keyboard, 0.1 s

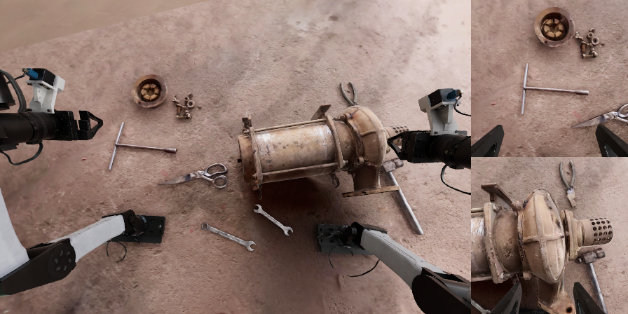R 410 472 160, -2 89 46, 100 0 4, 55. L -414 461 214, 2 88 48, 100 0 -5, 95. Camera 774, -2 97 25, 100 2 0

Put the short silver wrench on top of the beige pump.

R> a11 f3 s6 q1 x1
